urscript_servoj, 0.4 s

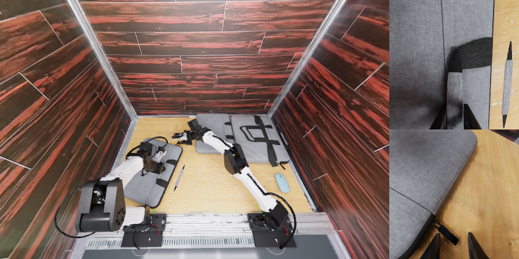R joints 37 164 146 -31 -34 -57, 474 169 25, 10 78 -62, 94 13 32, 36. L joints 1 83 43 -38 18 18, 258 259 46, 19 -31 -93, -35 -91 23, 19. Camera -46 59 801, 63 0 -78, -1 -100 -1
servoj([0.6506, 2.8576, 2.5569, -0.5414, -0.6005, -0.9864]) # right
rq_move(160) # right
servoj([0.0165, 1.4467, 0.7422, -0.6581, 0.3170, 0.3191]) # left
rq_move(205) # left

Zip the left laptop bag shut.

servoj([0.6540, 2.8681, 2.5752, -0.5515, -0.5906, -0.9881]) # right
rq_move(157) # right
servoj([0.0187, 1.4551, 0.7309, -0.6431, 0.2968, 0.3075]) # left
rq_move(255) # left
